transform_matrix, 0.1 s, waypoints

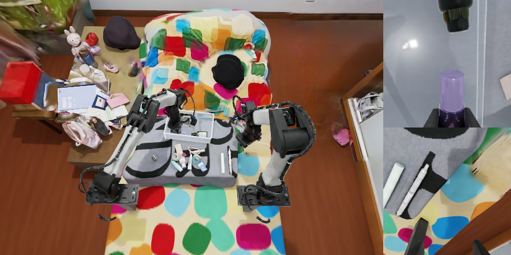R 257 -271 133, -1 0 -100, 57 -82 0, 46. L 373 62 20, -32 -15 -93, -94 19 30, 23. Camera -188 -24 1132, 47 1 -88, 1 -100 -1
right matrix: 0.822 0.569 -0.013 0.257 0.569 -0.822 -0.003 -0.271 -0.012 -0.005 -1.000 0.133; gripper: 0.046
left matrix: -0.130 -0.937 -0.325 0.373 -0.972 0.185 -0.147 0.062 0.197 0.296 -0.934 0.020; gripper: 0.023

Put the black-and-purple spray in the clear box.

right matrix: 0.818 0.574 -0.013 0.257 0.574 -0.819 0.001 -0.271 -0.010 -0.009 -1.000 0.133
left matrix: -0.117 -0.936 -0.333 0.371 -0.973 0.176 -0.151 0.063 0.200 0.306 -0.931 0.024; gripper: 0.000
